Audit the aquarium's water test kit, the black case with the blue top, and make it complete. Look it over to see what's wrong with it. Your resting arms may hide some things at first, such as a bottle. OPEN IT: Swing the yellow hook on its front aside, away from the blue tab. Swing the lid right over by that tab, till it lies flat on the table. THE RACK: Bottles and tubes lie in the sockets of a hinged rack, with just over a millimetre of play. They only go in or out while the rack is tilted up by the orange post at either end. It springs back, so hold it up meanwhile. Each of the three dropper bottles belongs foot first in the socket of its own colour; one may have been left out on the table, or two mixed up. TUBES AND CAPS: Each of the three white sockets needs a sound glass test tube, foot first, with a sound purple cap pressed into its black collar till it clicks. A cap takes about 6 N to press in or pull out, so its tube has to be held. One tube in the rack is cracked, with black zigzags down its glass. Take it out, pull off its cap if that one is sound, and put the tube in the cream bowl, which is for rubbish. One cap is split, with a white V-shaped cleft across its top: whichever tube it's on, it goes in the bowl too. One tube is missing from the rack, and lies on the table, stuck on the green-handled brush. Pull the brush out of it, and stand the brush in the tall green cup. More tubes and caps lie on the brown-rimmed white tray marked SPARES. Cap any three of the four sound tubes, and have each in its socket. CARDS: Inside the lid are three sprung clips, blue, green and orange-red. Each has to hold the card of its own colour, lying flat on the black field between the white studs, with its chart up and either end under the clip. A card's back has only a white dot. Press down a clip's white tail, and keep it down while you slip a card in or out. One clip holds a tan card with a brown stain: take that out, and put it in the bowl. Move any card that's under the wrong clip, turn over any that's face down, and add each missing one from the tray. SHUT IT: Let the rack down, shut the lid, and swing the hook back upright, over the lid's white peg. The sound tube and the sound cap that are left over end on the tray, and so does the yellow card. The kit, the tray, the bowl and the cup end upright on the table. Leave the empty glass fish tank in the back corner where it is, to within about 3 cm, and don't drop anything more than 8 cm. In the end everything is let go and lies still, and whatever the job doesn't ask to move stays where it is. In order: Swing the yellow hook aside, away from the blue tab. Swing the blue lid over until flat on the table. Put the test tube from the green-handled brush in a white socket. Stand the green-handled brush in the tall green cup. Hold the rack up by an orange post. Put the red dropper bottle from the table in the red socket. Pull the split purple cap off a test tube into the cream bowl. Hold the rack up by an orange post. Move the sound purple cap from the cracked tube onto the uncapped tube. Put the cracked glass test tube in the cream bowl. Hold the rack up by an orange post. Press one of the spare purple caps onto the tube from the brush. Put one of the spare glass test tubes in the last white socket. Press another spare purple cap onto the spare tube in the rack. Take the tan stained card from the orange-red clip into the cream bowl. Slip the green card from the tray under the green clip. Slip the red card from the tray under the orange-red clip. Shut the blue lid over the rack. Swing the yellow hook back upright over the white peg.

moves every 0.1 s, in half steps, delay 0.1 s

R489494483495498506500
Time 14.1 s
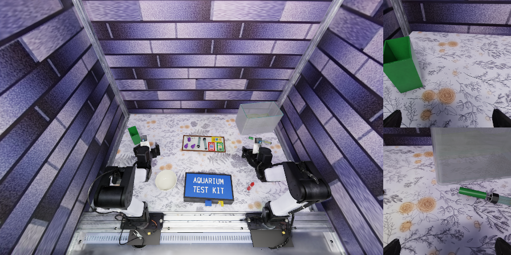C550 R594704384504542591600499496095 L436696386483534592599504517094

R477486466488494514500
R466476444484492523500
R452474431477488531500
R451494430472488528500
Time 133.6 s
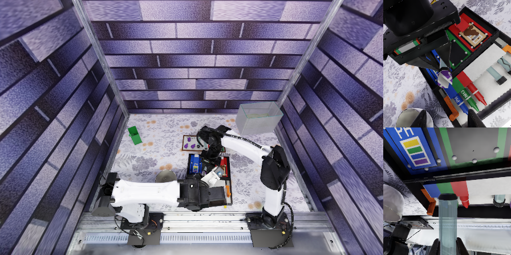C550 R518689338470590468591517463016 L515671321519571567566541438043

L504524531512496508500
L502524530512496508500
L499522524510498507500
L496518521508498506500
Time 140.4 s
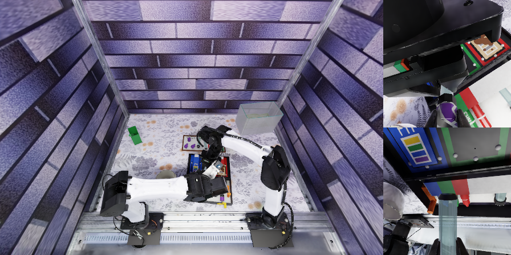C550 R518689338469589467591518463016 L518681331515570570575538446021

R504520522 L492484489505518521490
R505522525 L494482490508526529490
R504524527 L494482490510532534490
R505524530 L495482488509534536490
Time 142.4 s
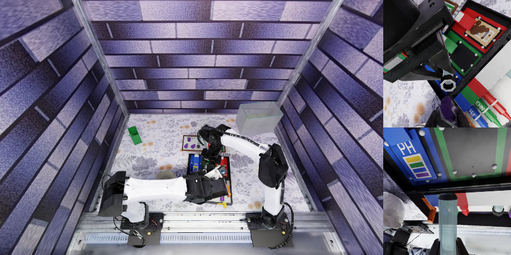C550 R519692342470590469591518463016 L517678329514570570554554436021

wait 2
R501504503 L501498498
R504506506 L499494493
R504506506 L484490496493500501490
R502506505 L465488498486498502490
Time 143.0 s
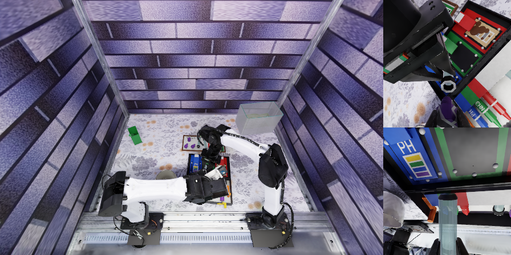C550 R519692342470590468591517463016 L517678329514570570554554435021

R502504505 L436490503472498506490
R502502505 L417494505460500509490
R502502505 L433504499464502509490
R504502506 L433516490459506510490
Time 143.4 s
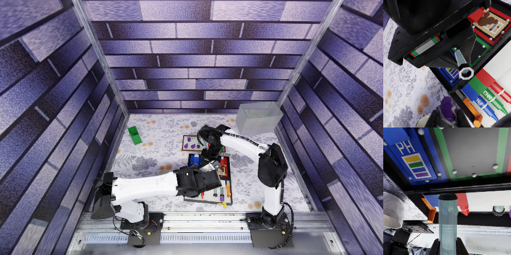C550 R519692342470590468591517463016 L507674332512577563557547433021

R502502505 L430526487453508512490
R503502504 L443526489461506511490
L436528485459506510490
L433536481454510510490
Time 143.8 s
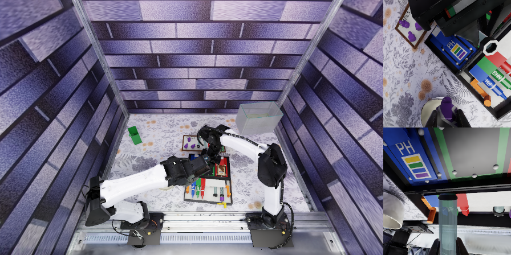C550 R519693342470590468591517463016 L497675333508586551556538426021

L443534484460508509490
R519500485504498500490 L437540483458508508490
R537502467509496500490 L435552478453510509490
R539500464509496500490 L441550479458508508490
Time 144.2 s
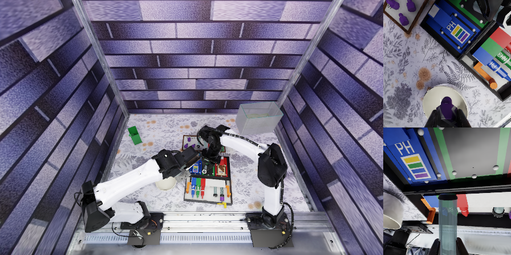C550 R521695340471590467592516464016 L487677335505593537556528422021

R537486454519494503490 L445552476458510508490
R532482447527492505490 L451554473460512504490
R539490428529490501490 L445558476455510504490
R526492448524492501490 L458548476462508503490
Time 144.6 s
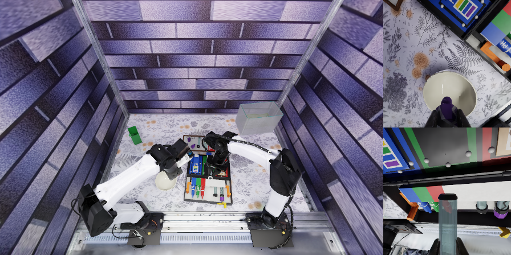C550 R527694332472591470593518468016 L479682336502597525555520419021

R504496453524496501490 L463552476462510503490
R489502447525496499490 L461562475461510502490
R483504428526496498490 L448570478456506502490
R486496448522500500490 L463558476463506501490
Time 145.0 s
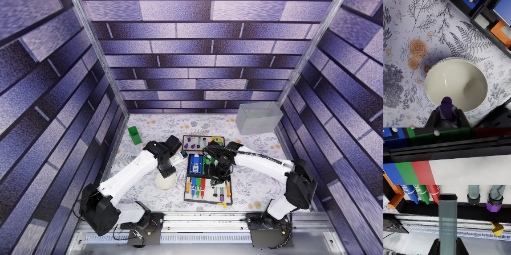C550 R527694318475594477596521479016 L469688337498599511555510417021

R488512476520506501490 L488538476472508497490
R488530492515508501490 L502524474480508494490
R488540492514508498490 L507520474483506494490
R485534490513506500490 L505520473482502495490
